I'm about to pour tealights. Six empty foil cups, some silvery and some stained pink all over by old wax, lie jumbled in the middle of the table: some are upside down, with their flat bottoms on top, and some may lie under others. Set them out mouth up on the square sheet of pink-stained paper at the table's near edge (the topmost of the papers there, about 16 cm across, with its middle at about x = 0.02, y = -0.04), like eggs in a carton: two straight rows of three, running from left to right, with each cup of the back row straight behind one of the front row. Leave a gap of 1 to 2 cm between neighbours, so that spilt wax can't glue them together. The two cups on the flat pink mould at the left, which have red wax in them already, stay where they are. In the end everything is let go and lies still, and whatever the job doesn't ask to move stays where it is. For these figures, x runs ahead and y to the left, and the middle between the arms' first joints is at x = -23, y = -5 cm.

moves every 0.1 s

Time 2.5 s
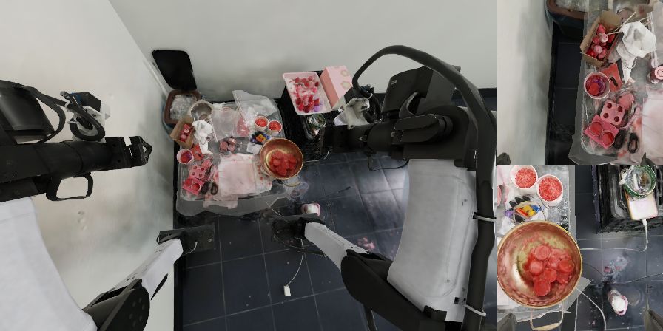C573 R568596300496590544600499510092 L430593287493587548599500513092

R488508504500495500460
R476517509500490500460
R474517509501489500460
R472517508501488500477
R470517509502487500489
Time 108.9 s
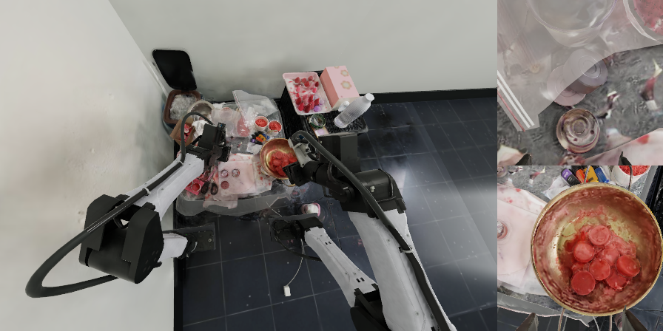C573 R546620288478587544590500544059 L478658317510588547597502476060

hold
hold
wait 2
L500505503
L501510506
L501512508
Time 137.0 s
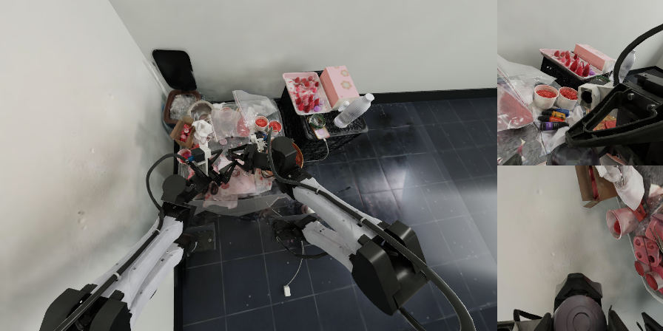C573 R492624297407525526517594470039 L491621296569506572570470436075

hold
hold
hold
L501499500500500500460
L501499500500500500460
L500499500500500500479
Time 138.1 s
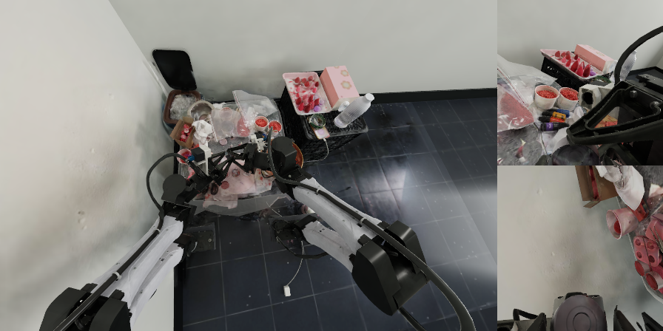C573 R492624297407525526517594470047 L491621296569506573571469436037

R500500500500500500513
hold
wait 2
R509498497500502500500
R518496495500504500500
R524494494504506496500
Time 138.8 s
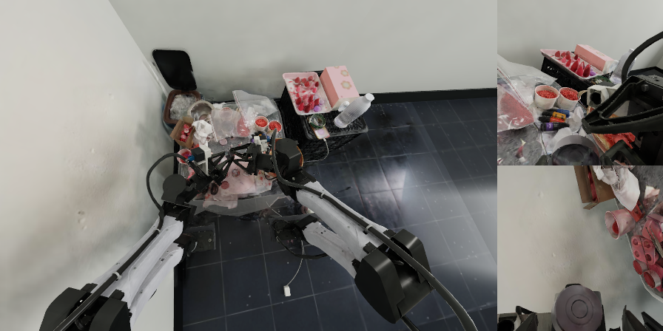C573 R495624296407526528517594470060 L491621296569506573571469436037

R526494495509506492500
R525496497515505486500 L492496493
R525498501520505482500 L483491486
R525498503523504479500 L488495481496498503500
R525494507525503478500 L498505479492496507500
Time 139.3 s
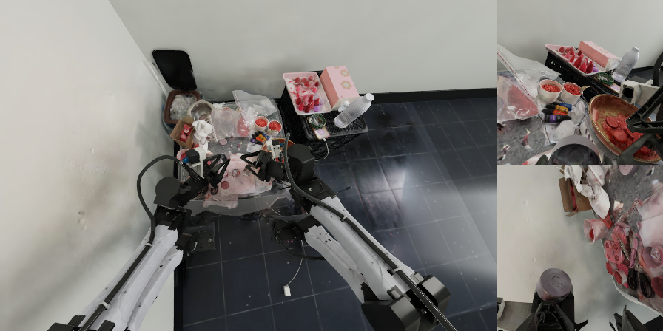C573 R507625290415540535533591477060 L488621292567513573572466440037

R525489509525501477500 L509514484488494511500
R525484511526500477500 L511511492490491513500
R525483510525498476500 L509509499491488514500
R525485509524497475500 L506512501491486514500
R525486510523496475500 L506514502489484514500
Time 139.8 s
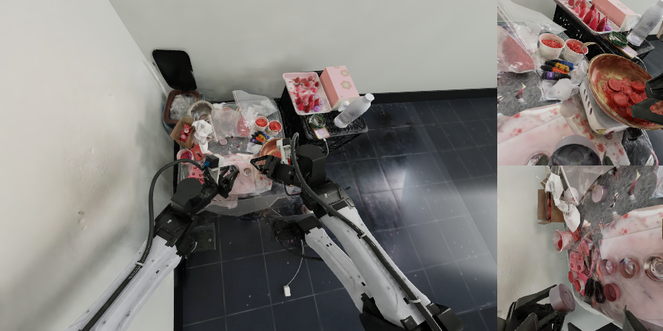C573 R517625289428555542559581494060 L496629285559540570580467450037

R525486510522495474500 L506518502487483514500
R526486509520494474500 L505518502487483513500
R526486508519492473500 L504518502487483513500
R526486508518491473500 L506517502487483512500
R526487508517490473500 L507517501487483512500
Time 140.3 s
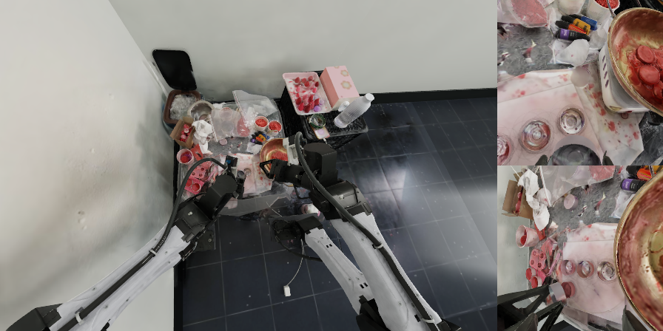C573 R527624288443569545580559511060 L502639283539567563592477468037

R527488508515489473500 L508517500487484511500
R527489508514489472500 L509518499486484511500
R526490508512487472500 L510518499486485511500
R527491507510487472500 L511518498486485510500
R527492507508486473500 L511519498487486510500
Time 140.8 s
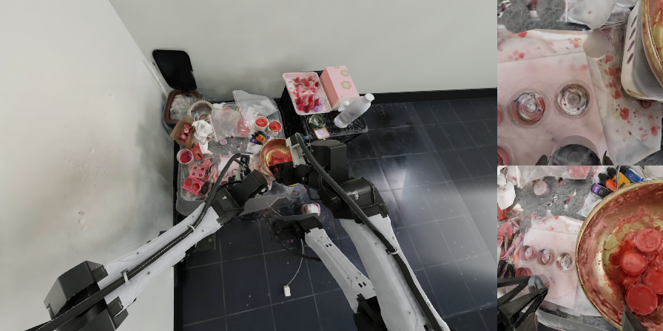C573 R536623287460580545591530528060 L507648281515586549599490487037

R525492507507486475500 L510519498488487509500
R519492508507489480500 L506514499492489507500
R516492508506491484500 L502513500495492505500
R514492507504493487500 L499512500497494503500
R513492507503495489500 L497513500497496504500
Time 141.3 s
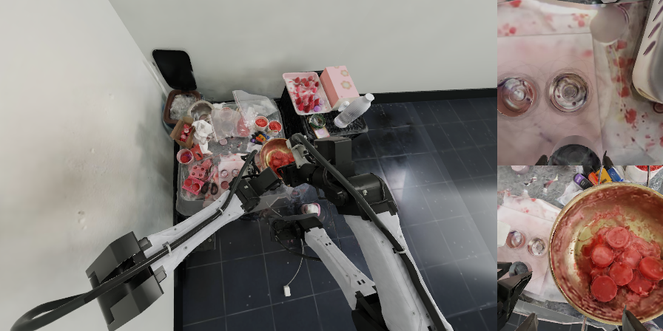C573 R542622287471585543591511540060 L510654280504592540600497498037

R511492506503496491500 L496512499497497504500
R510492506502497492500 L497511499497497504500
R509492506502497493500 L497511499498497503500
R509492506502497493500 L497511499497497503500
R508493506502497493500 L496511499497498503500
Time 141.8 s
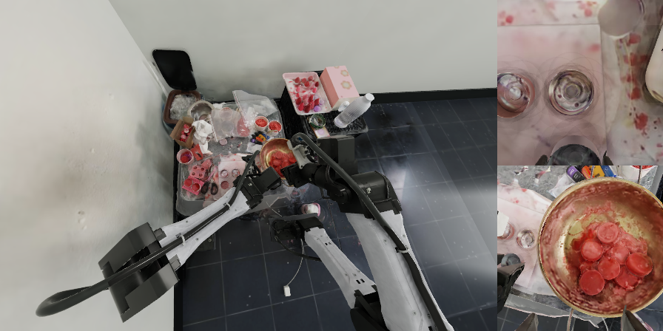C573 R545622286475587542590505543060 L510658280500593537600500501037

R506493506502498495500 L497508499498499503500
R504493507502499496500 L497505499
R504493506502499497500 L497503499
R503493506502500497500 L497503499
R503492506502500497500 L496503499
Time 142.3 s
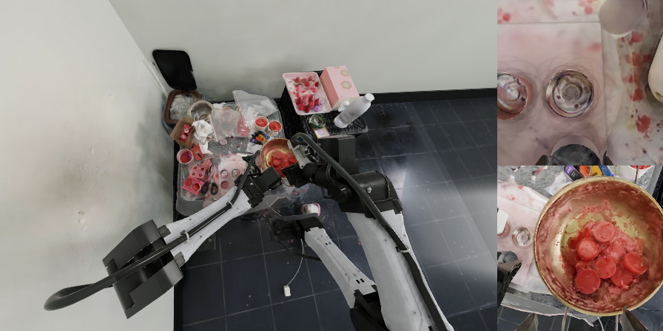C573 R546622286477588542590503544060 L510659280499593536600500501037

R502493506 L496503499
R502492506 L496503499
R501492506 L496503498
R501492506 L496503498
R501492505 L497503499
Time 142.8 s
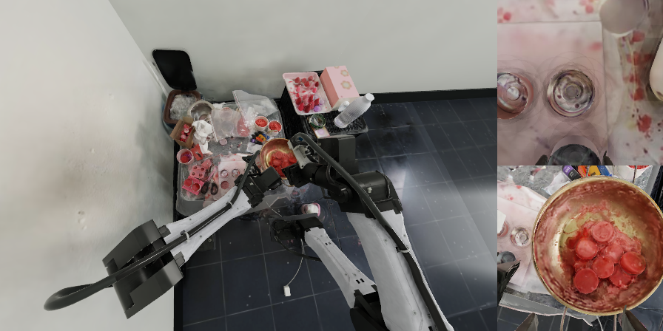C573 R546622287477588543590502544060 L510659280499593536600501501037

R501493505 L497503499
R501493505 L497503499
R501493505 L497502499
R501493505 L497502499
R501493505 L498502499
R501494505 L498502500
R500497503 L498502500
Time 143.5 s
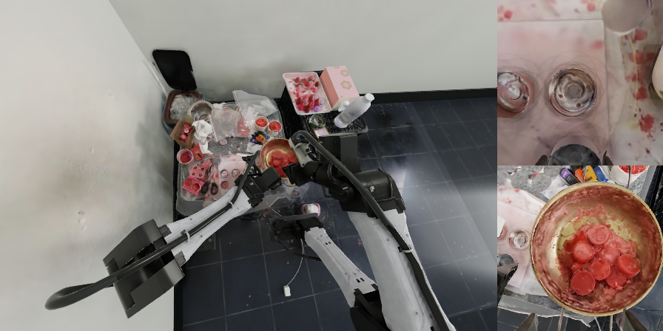C573 R547620288479587544590500543060 L510659280498593536600501501037

R500498501 L498502500
L499501499
L499501499
hold
hold
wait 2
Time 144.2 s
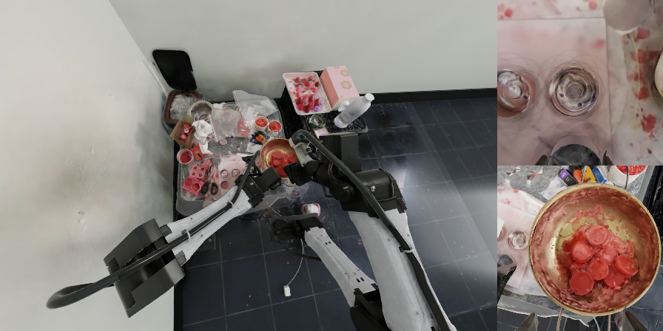C573 R547620288479587544590500543060 L510660280498594535600502501037

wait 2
L500503501
L500506501
L500508500
L500509500
L499511499
L497511498
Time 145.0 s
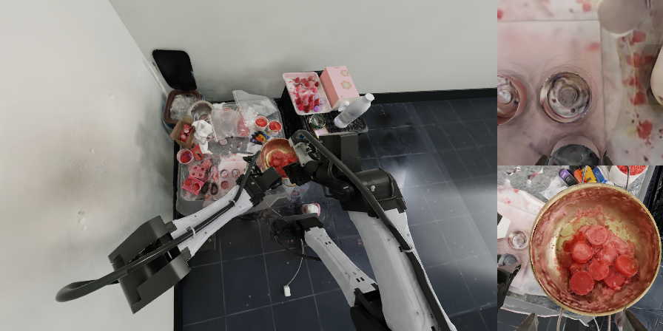C573 R547620288479587544590500544060 L511661281499593536600501502037

L495510496
L494508495
L494508495
L494508495
L494508495
L494508495
L494508495
L495506496
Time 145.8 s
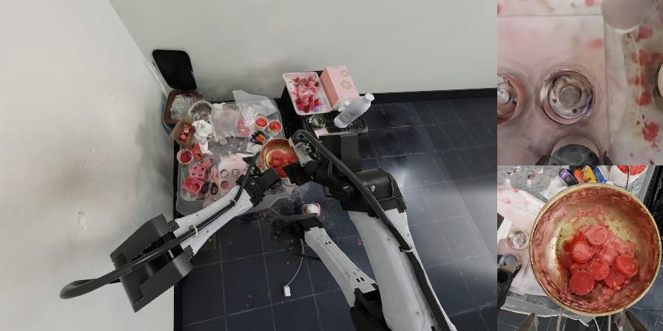C573 R547620288479587544590500544060 L511662280498593535600501502037

L497504497
L498502499
L499501499
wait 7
L499501500500500500514
L499501500500500500508
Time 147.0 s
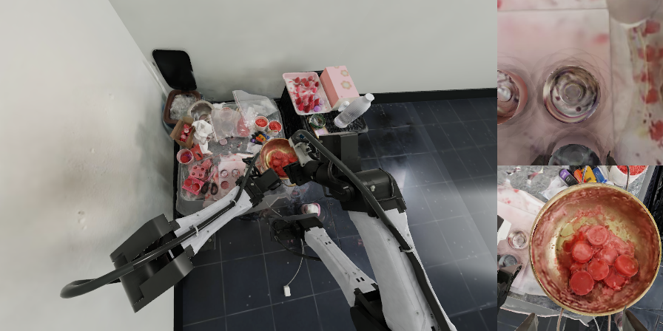C573 R547620288479587544590500544060 L510663280497594535600502502044

hold
hold
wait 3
L502488502503500497500
L505477504505500494500
L507465505507500490500
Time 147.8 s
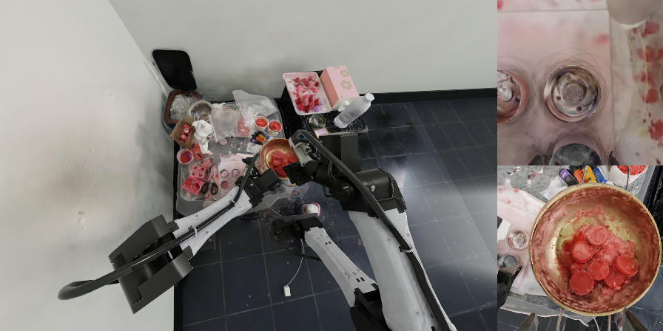C573 R547620288479587544590500544060 L510662280499593536600500502045

L509455506509500487500
R486504506502500502500 L497458504507501490516
R473507512505500503500 L484466501505502495516
R475510510504501503500 L482478499502503499507
R477519507500504502500 L475481499501504500500
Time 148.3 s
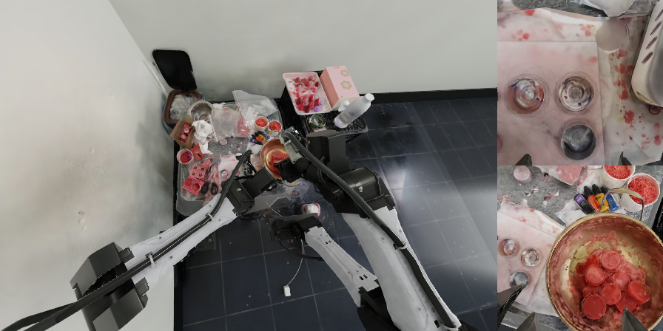C573 R538618292474583550587498548060 L508650281507590543600492500060

R474522509501505502500 L470481499501505501500
R470523511502506503500 L466479497501506500500
R472526510501507503500 L466476497502507500500
R473528511502507503500 L465477496501508500500
R472529512502507502500 L463478496501509500500
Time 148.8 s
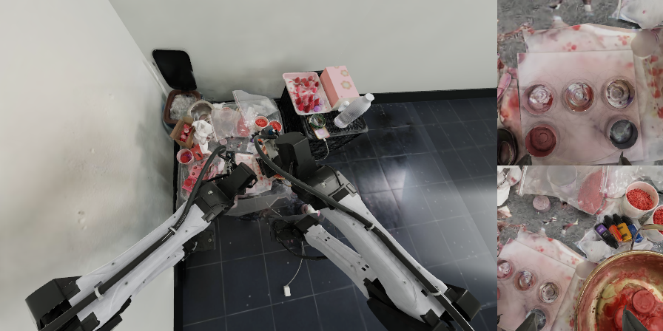C573 R522623298469576557587499549060 L492643280506589545600495498060

R473532511502506502500 L463479496501509500500
R474534511503506502500 L464479495501510501500
R476536510503506501500 L465479494501511501500
R488530505500506499500 L479485495501510500500
R490531505500506499500 L479486495501510500500
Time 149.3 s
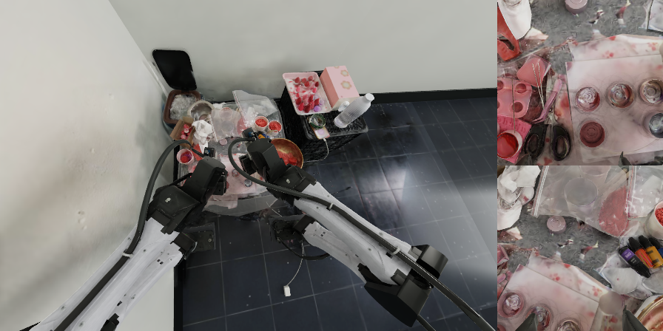C573 R508631303466570563588499548060 L477635280506588546600497492060

R485530508503505501500 L474486494500510500500
R478537509504504501500 L466482494500509500500
R490534503500504499500 L481484495501509499500
R492534504500504499500 L483481496502511499500
R487531509503504501500 L478477497503511499500
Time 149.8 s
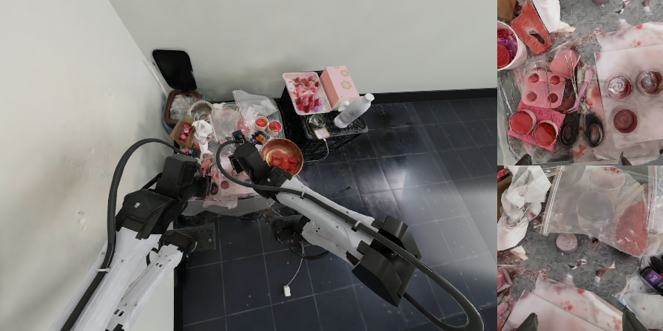C573 R497638308463562569588500547060 L463633277505590542599500489060

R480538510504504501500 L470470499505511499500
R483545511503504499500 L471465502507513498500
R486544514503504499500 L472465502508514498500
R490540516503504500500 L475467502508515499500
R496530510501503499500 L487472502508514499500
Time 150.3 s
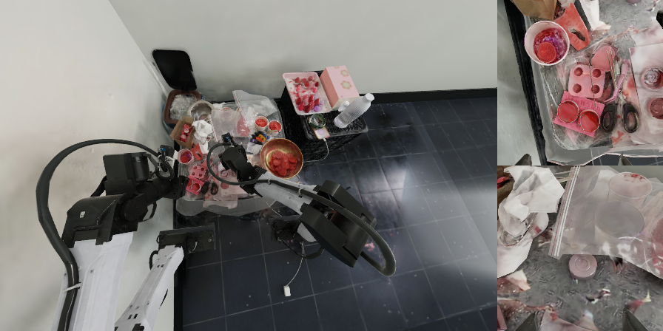C573 R486651315462555574589500546060 L447626276505590543599501485060

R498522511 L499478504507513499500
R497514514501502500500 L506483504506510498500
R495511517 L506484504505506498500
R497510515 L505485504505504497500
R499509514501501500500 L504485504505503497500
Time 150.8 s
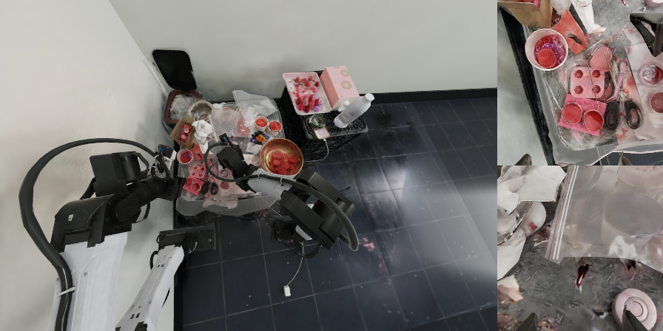C573 R483657318462555575589499546060 L447625276508589544598502478060

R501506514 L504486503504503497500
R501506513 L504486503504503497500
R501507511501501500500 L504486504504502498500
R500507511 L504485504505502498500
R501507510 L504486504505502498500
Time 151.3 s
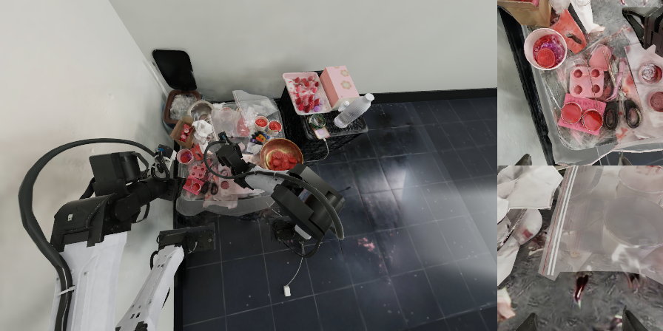C573 R482658321463554576589499545060 L447625276509590544597501478060

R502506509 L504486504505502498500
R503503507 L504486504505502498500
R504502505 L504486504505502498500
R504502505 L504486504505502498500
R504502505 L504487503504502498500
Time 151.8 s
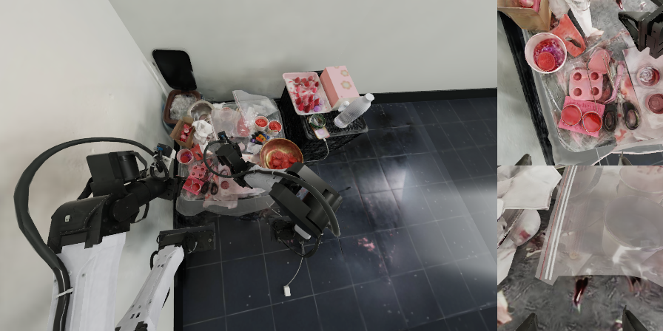C573 R481659322463554576589498545060 L447623277510589545597501477060

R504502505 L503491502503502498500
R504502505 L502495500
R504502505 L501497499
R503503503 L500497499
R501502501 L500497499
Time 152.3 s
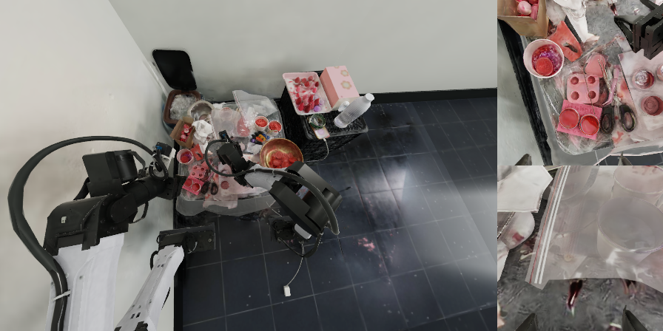C573 R482659324463554576590499544060 L448622277511588546597500476060

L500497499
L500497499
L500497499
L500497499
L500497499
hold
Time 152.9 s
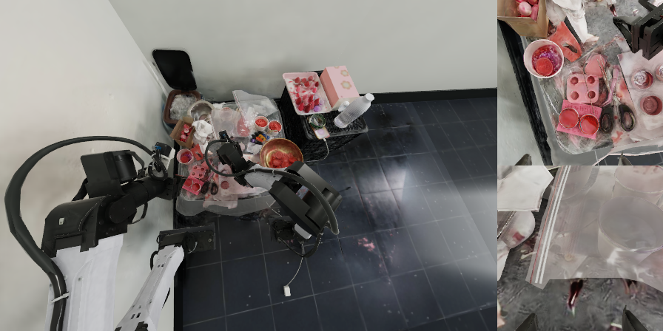C573 R482659323463554576590499544060 L448622277512588547597500476060

hold
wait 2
R503496499497494496493
R506491498494489493493
R507483499493484491500
R503467500494481493500
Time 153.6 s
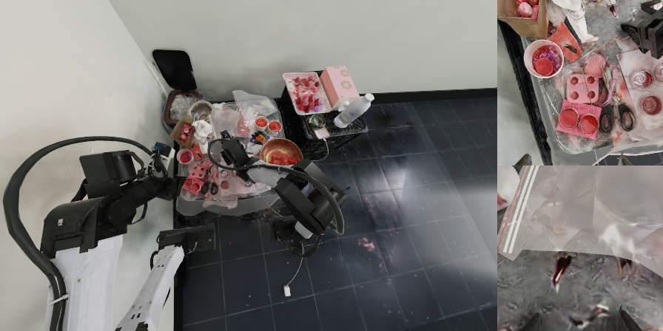C573 R487663323465567565585494552054 L448621277512588547597500476060

R500460501496479495500
R501463501496478495500
R505470499495477494500
R506475499494477494500
R507475499495476494500
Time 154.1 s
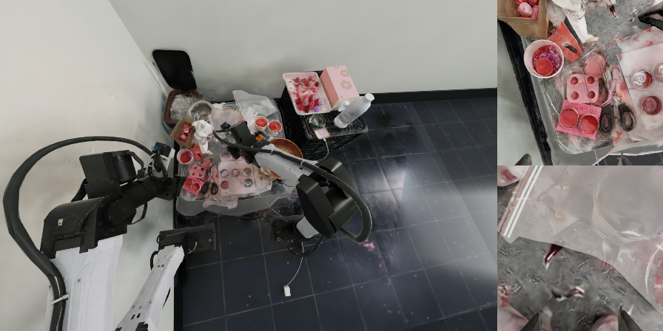C573 R492657324462581545570493572054 L448621277512588547597500476060

R506475501496476494500
R507480500495476494500
R508487500494476493500
R504495499496482495500
R504501499496484495500
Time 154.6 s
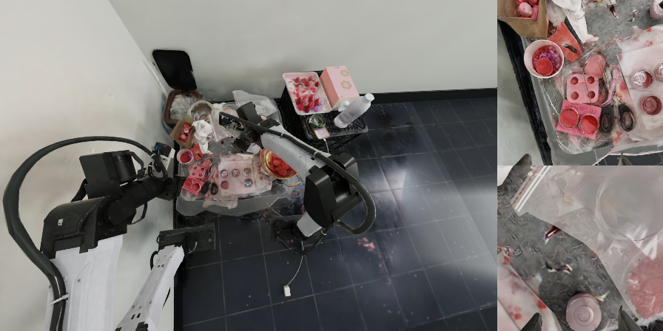C573 R497652325462588527550495587054 L448621277512587547597500476060

R505503497495485495500
R506502499495486495500
R504501499497489497500
R502502498498490498500
R502503497496490497500
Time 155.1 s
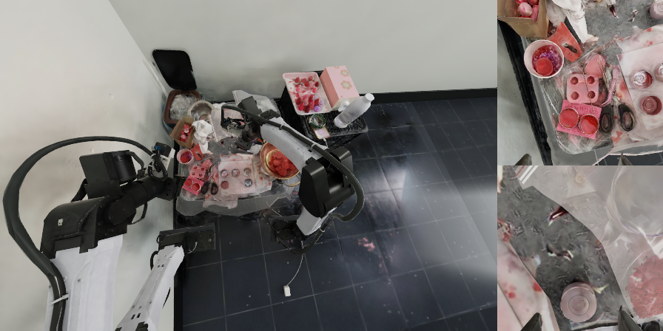C573 R500653325465592517537497593053 L448621277512587547597500476060

R503506497495490496500
R504507498495489495500
R502504498497492497500
R500501499499495499500
R499499498499497500500
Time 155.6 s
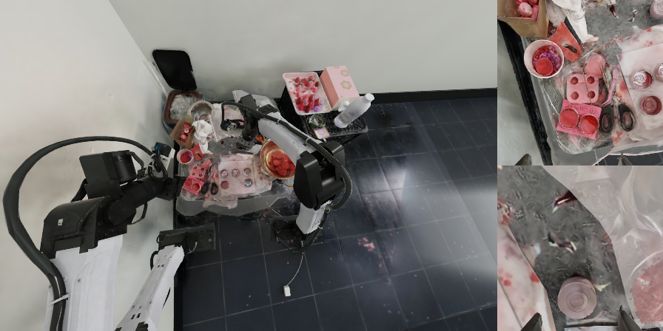C573 R501655325469594510528499596053 L448621277512587547597500476060

R500499497
R500500497
R500501496
R500501496
R500501496
R500501496
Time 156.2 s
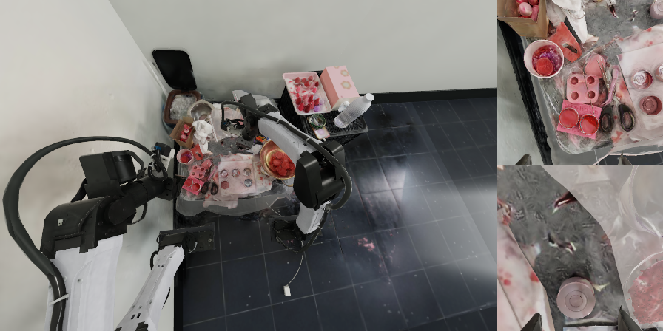C573 R501655325469595510527499596053 L448621277512587547597500476060

R500501496
R500500497
hold
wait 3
R500507499
R501513499
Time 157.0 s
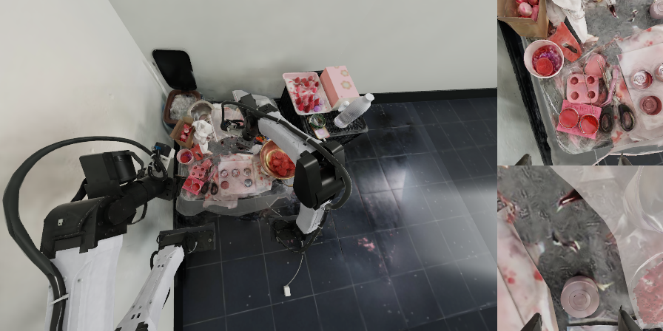C573 R501655325469595508527501596053 L448621277512587547597500476060

R501518498
R504521494
R505520491497500499500
R504518492497500499500
R504516493
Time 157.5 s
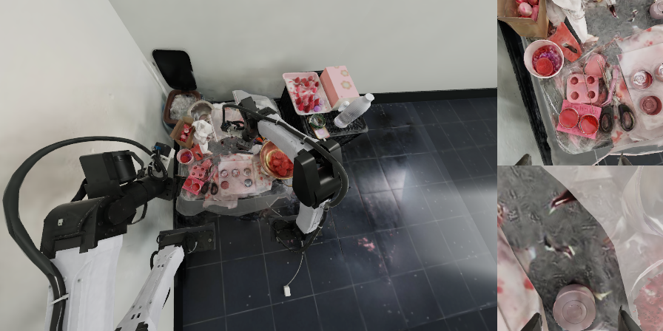C573 R500659326467594510527499596053 L448621277512587547597500476060

R503517493
R504519492
R504519492
R504516492497500498500
R504512492
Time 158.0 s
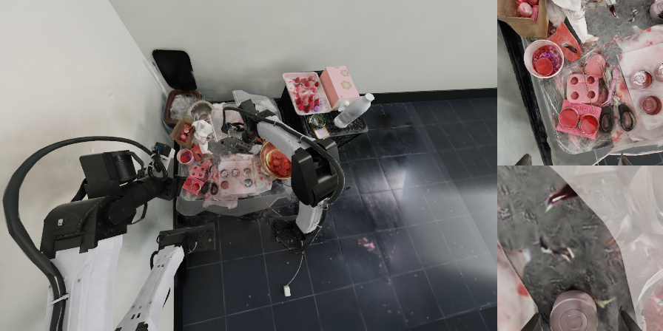C573 R500662326467594510527500596053 L448621277512587547597500476060

R503510493
R503509493
R503509493
R504509493
R503509493
R503507494
R502506495
R502506495
R502506495
R502506495
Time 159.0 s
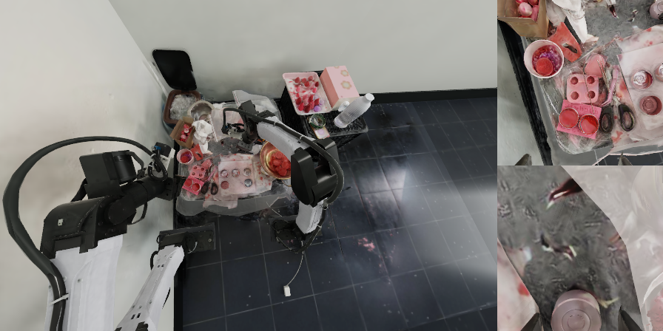C573 R500663325468594509527500596053 L448621277512587547597500476060

R503507495
R502505496
R501503498
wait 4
R500501499
R500501499
hold
hold
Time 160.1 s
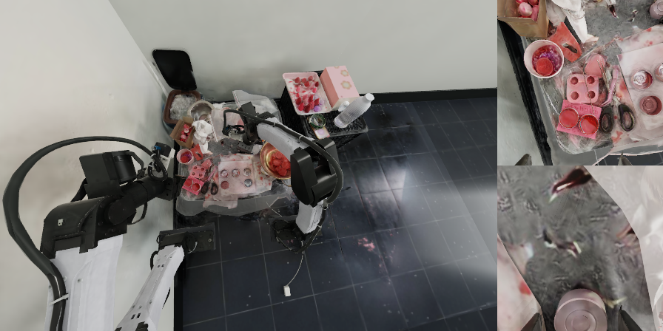C573 R501664324468595508527501596053 L448621277512587547597500476060

R500500499500500500478
R500501499500500500478
R500500500500500500490
R500500500500500500495
R500500500500500500495
R500500499500500500495
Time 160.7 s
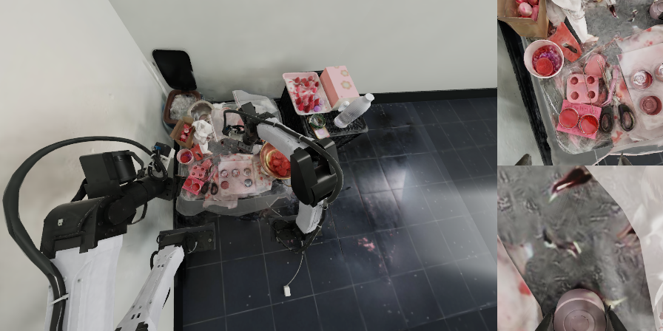C573 R501664324468595508527501596037 L448621277512587547597500476060

R499489501503500501505 L505499503502495494515
R498478503505500503500 L510498505505490488515
R497466505508500504500 L514498507506487483508
R496454507511500506500 L518503504504486479500
R496450503512505511500 L520508503501486476500
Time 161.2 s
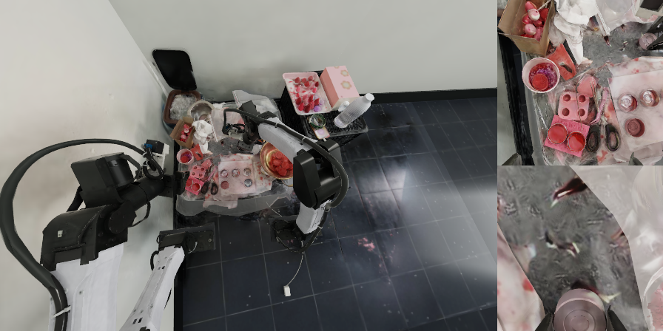C573 R500660325466593512527497596037 L450617280517580558598489486075

R497453499511509516500 L521509503500486474500
R499460490507512519500 L522508504500487473500
R500465486503513522500 L523508503499488472500
R499465483502513523500 L524508503498489472500
R498464482501513524500 L524508502497491471500
